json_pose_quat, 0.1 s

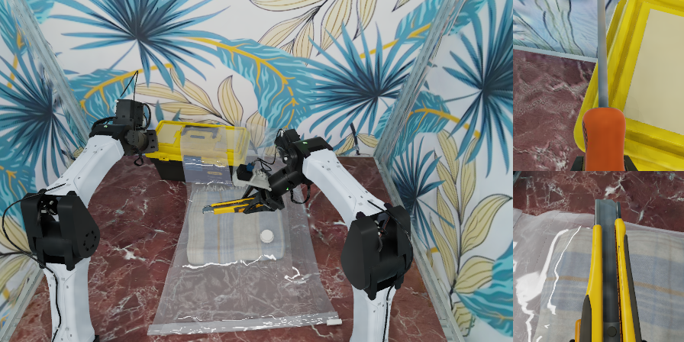R 350 -40 210, -14 76 -63, 98 18 -1, 35. L 595 295 200, 69 14 -71, 19 -98 0, 22. Camera -79 -59 798, 68 -1 -73, 0 -100 1
{"right": {"position": [0.350, -0.040, 0.210], "rotation": [0.331, -0.580, -0.693, -0.272], "gripper": 0.035}, "left": {"position": [0.595, 0.295, 0.200], "rotation": [0.038, -0.920, -0.087, -0.379], "gripper": 0.022}}

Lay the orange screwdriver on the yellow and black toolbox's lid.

{"right": {"position": [0.350, -0.040, 0.211], "rotation": [0.331, -0.579, -0.693, -0.273], "gripper": 0.000}, "left": {"position": [0.615, 0.254, 0.214], "rotation": [-0.008, -0.910, 0.026, -0.414], "gripper": 0.000}}
